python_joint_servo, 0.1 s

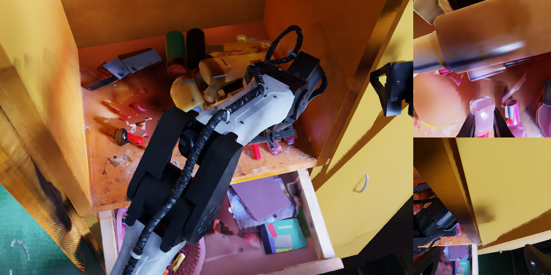R joints -18 52 65 -49 -17 -10, 273 -271 302, 83 2 -56, 1 -100 -3, 94. L joints -46 138 115 -53 -21 -45, 403 -110 29, 42 7 -90, 3 -100 -6, 20. Camera -59 75 705, 56 -10 -82, -18 -98 0
right.servo_j([-0.321, 0.905, 1.142, -0.859, -0.288, -0.169])
right.gripper.move(0.094)
left.servo_j([-0.811, 2.408, 2.012, -0.917, -0.359, -0.786])
left.gripper.move(0.020)

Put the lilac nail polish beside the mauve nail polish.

left.servo_j([-0.795, 2.413, 1.987, -0.812, -0.305, -0.796])
left.gripper.move(0.017)
